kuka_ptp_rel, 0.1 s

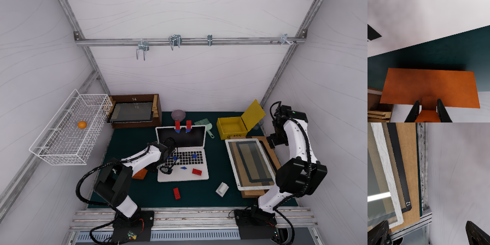R joints -18 97 98 -84 27 -18, 284 -474 223, -2 -46 -89, -1 -89 46, 92. L joints -32 93 59 -62 -33 74, 257 255 75, 21 51 -84, -94 35 -3, 22. Camera -134 52 890, 66 0 -75, -1 -100 0

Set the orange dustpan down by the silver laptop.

R: GRIP(91.7)
L: PTP_REL {A1 -0.05, A2 0.16, A3 0.23, A4 -0.24, A5 -0.02, A6 -0.03}
L: GRIP(19.4)
